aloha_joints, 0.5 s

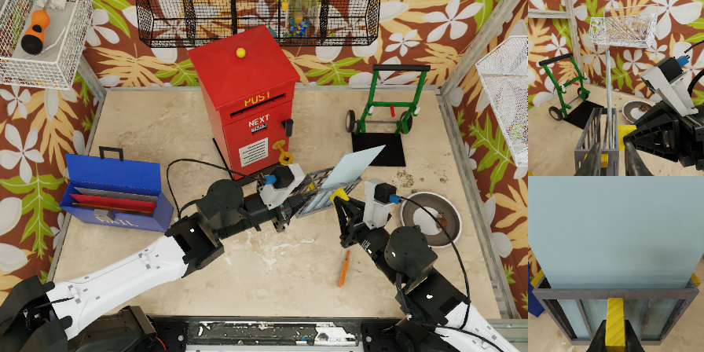R joints 34 40 20 8 4 22, 262 -142 208, 85 48 -22, 40 -85 -34, 12. L joints -49 79 49 25 15 2, 258 -66 281, 42 -90 -10, -91 -42 0, 22. Camera -5 10 855, 45 2 -89, 1 -100 -2
[-0.863, 1.382, 0.851, 0.429, 0.260, 0.036, 0.24, 0.595, 0.693, 0.351, 0.139, 0.078, 0.376, 0.13]

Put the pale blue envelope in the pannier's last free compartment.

[-0.879, 1.510, 0.953, 0.475, 0.243, 0.022, 0.24, 0.595, 0.693, 0.351, 0.139, 0.078, 0.376, 0.00]
